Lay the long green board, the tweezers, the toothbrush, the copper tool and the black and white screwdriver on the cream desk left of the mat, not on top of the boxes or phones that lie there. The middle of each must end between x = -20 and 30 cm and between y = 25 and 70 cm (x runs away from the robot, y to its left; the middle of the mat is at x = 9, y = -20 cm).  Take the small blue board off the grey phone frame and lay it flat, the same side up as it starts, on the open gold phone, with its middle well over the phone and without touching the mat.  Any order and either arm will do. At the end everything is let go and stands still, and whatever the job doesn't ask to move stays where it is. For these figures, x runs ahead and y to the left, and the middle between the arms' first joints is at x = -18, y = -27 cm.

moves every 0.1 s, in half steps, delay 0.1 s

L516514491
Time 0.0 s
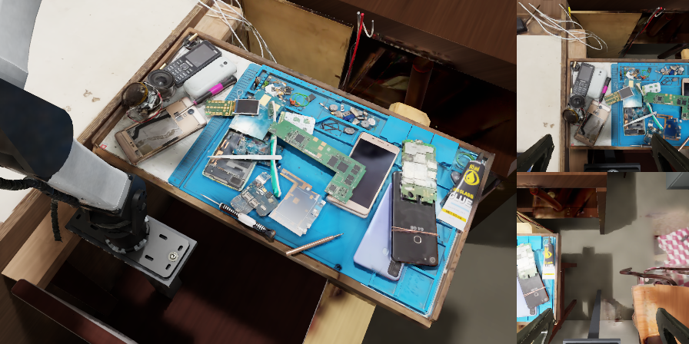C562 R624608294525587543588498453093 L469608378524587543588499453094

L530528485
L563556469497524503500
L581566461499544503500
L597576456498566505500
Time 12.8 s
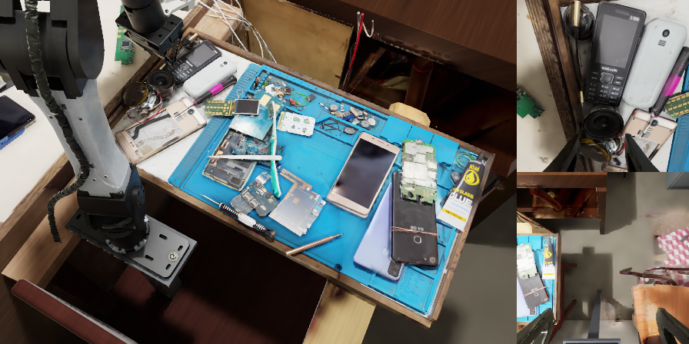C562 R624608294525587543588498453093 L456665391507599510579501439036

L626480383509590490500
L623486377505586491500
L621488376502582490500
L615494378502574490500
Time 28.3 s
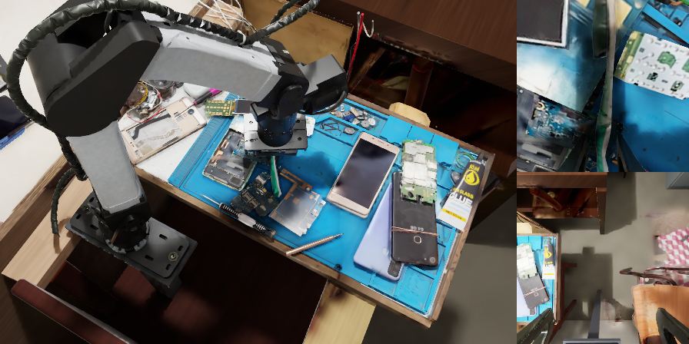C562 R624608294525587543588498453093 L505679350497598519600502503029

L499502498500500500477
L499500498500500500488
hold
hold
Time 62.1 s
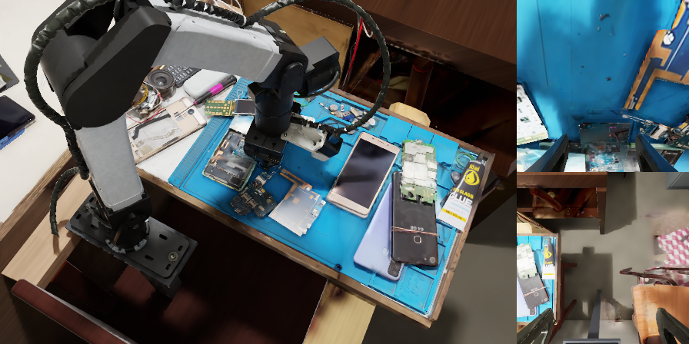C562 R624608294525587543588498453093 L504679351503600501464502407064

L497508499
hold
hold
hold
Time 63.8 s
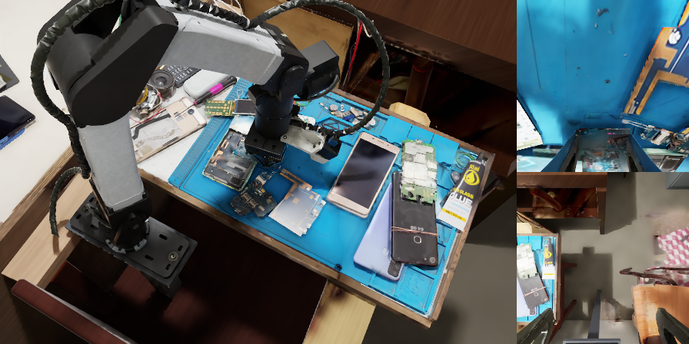C562 R624608294525587543588498453093 L504680350502600501465501406046

L493494479
L491478480
L489462485
L477432497499492498490
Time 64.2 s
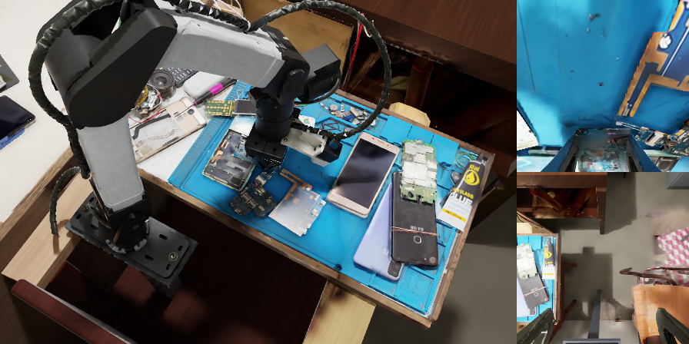C562 R624608294525587543588498453093 L503680349502600500465501406046

L469404509501484497490
L434406535503460497490
L394422557502438499490
L355456558499420503490
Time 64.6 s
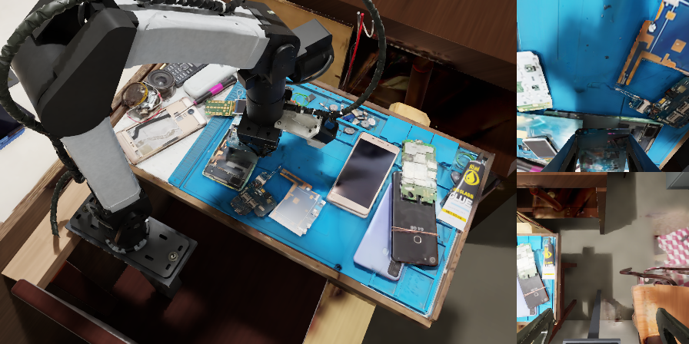C562 R624608294525587543588498453093 L499670352504600501477502403046

L343478550498414505490
L343494535497414503490
L349498533499416503490
L369516524501428502490
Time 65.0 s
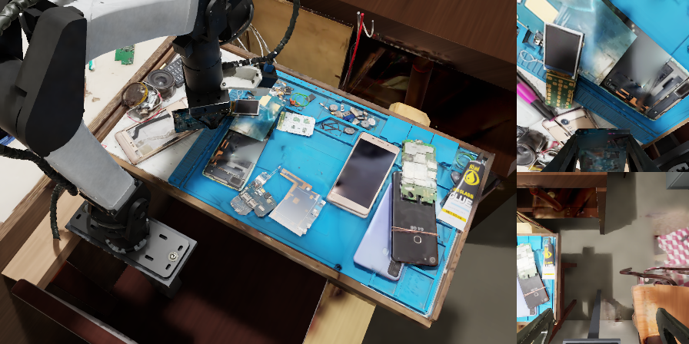C562 R624608294525587543588498453093 L474667363503600502526501403046

L388532518501442502490
L426550510503466501490
L454556513506482499490
L480550513506496499490
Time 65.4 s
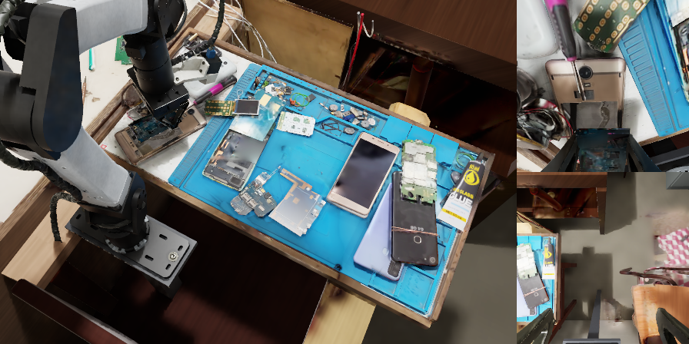C562 R624608294525587543588498453093 L456673364501600499556498417046

L491542515509500501490
L496524517509504501490
L497512512509504501490
L496504511506504499514
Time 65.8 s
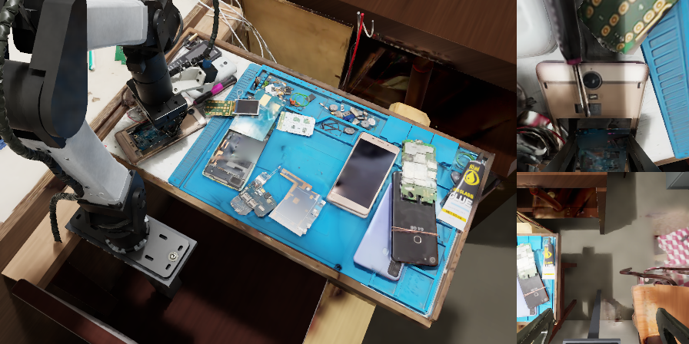C562 R624608294525587543588498453093 L455679365501600500558499418046

L495502504504504500511
L494500502503504501508
L496500500
L495500498
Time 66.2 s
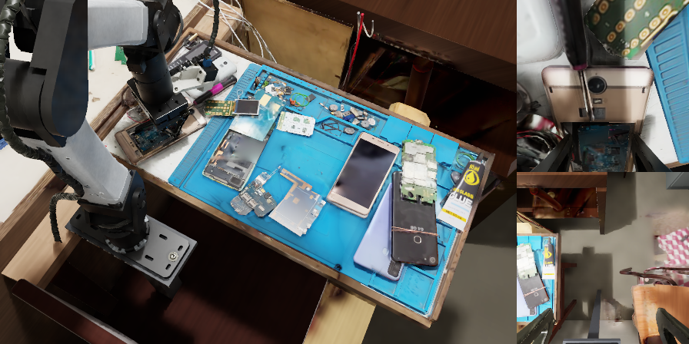C562 R624608294525587543588498453093 L455680366502600501558500418057

L495500498
L495500498
L496498502
L496496502
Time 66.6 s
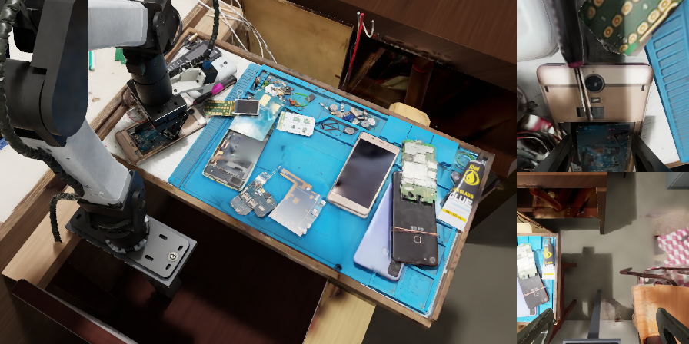C562 R624608294525587543588498453093 L455680365502600501556500417057

L499496503
L499496503
L499496503
hold
hold
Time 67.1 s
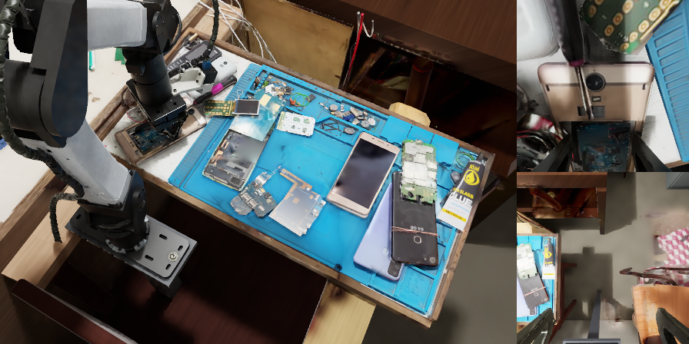C562 R624608294525587543588498453093 L455680366501600501556500417057

L500480500
L500460500
L501422502
L502390504
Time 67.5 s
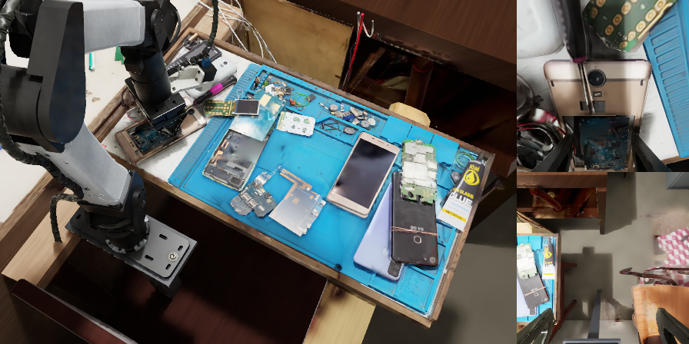C562 R624608294525587543588498453093 L455677366501600503556502417057

L501380497498500501536
L498388486492500501536
L495416474487500501520
L496434471486500502500
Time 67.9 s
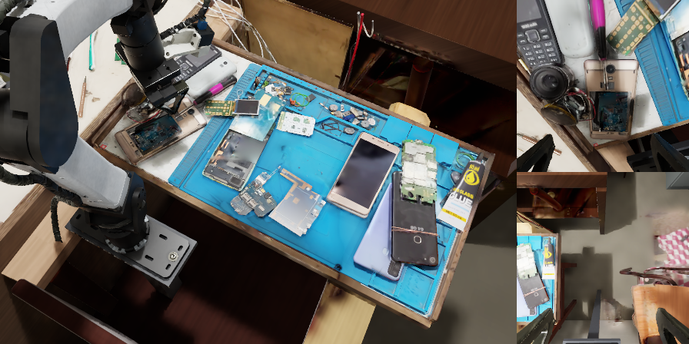C562 R624608294525587543588498453093 L455659370502600508556506417092

L497462473487500501500
L498478479490500502500
L498490486494500501500
L499492494
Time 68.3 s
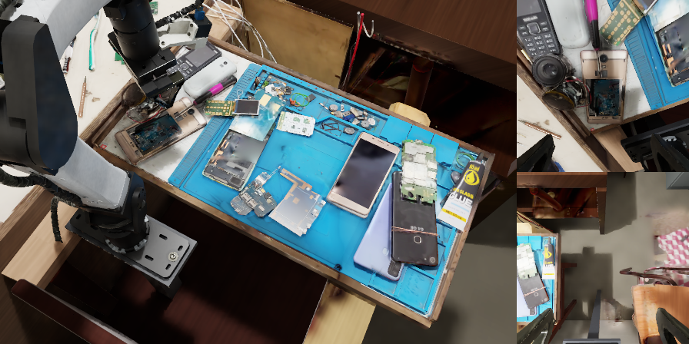C562 R624608294525587543588498453093 L455653367501600504556502417092

L501492497
L502492499
L503492501
L501494502
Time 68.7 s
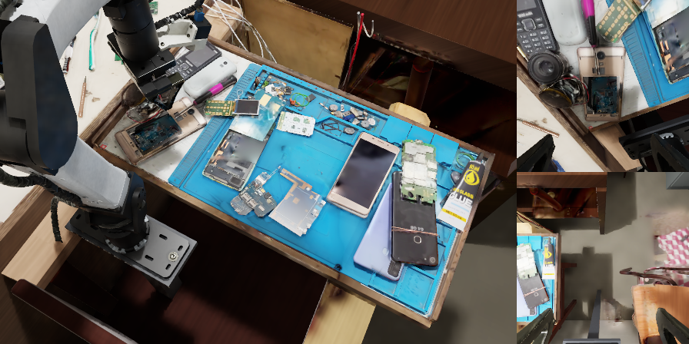C562 R624608294525587543588498453093 L455653366501600503556502417092

hold
hold
hold
hold
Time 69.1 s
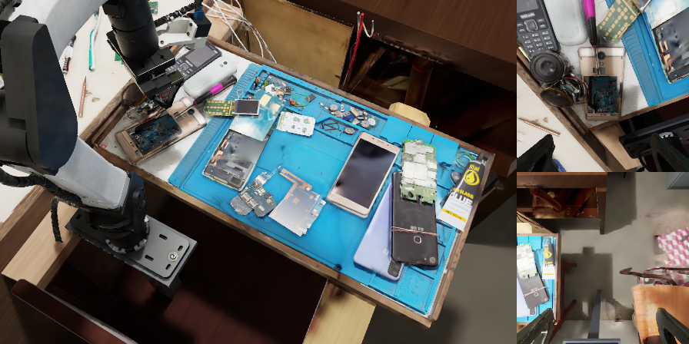C562 R624608294525587543588498453093 L455652366501600503556502417092

hold
hold
hold
hold
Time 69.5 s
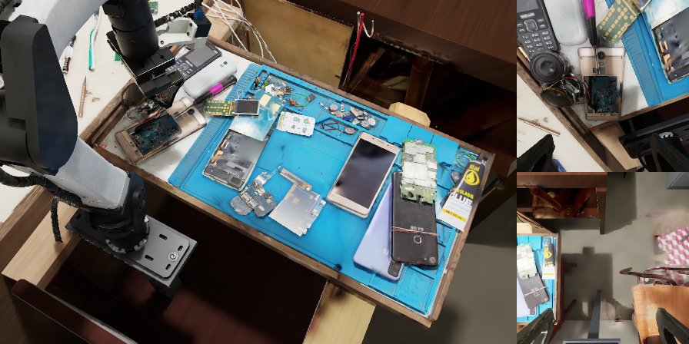C562 R624608294525587543588498453093 L455652366501600503556502417092

hold
hold
hold
hold
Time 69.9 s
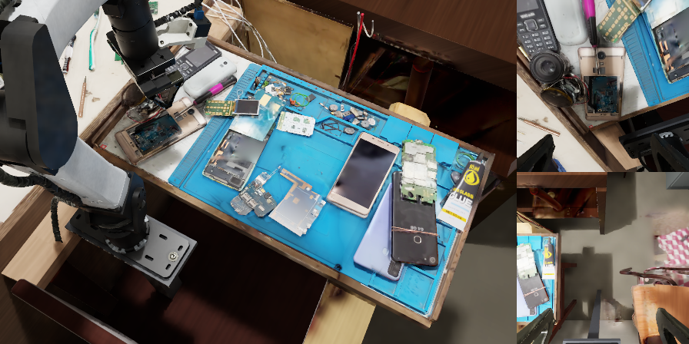C562 R624608294525587543588498453093 L454652366501600503556502417092

hold
hold
hold
hold
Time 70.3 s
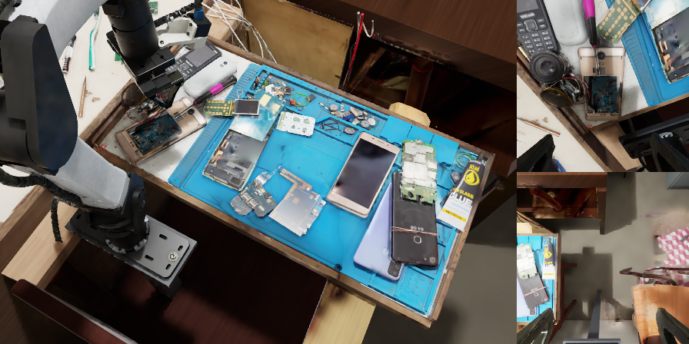C562 R624608294525587543588498453093 L455652366501600503556502417092

done
